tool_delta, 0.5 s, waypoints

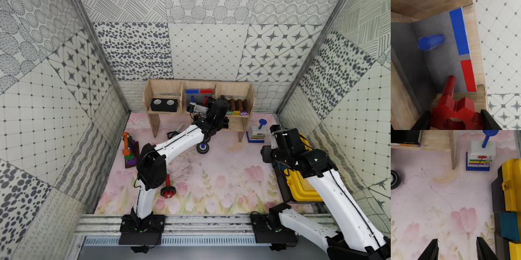R 326 607 361, 0 79 61, 100 -1 1, 42. L 72 548 609, -12 22 97, 22 -94 24, 54. Camera 881, 1 78 62, 100 -1 0

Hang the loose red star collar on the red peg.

R500500500500500500501 L501487505505504502460
